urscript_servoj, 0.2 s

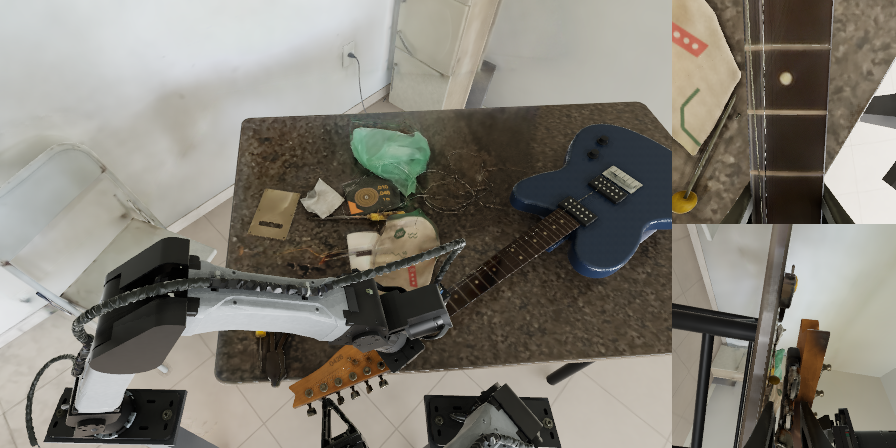R joints 124 148 61 -86 79 73, 19 -44 19, 92 39 -2, -5 18 98, 20. L joints -79 122 91 -37 -10 -22, 125 -164 56, 24 -32 -91, -82 -58 -1, 40. Camera -122 -57 737, 59 1 -81, 2 -100 0
servoj([2.1676, 2.5774, 1.0583, -1.5073, 1.3813, 1.2734]) # right
rq_move(200) # right
servoj([-1.3725, 2.1336, 1.5890, -0.6458, -0.1742, -0.3783]) # left
rq_move(145) # left

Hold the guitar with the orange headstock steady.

servoj([2.1671, 2.5807, 1.0608, -1.5315, 1.3826, 1.2946]) # right
rq_move(215) # right
rq_move(162) # left
